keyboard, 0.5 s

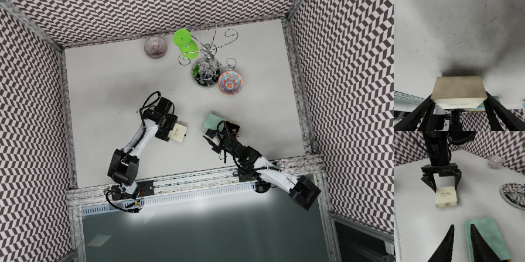R 44 1380 131, -74 50 45, 51 -1 86, 28. L -122 1450 158, 28 95 -13, 36 2 93, 79. Camera 1495, 0 99 10, 100 0 0

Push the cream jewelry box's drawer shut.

R> d74 f5 w5 q2 l1 L> d3 f5 w7 q3 x5
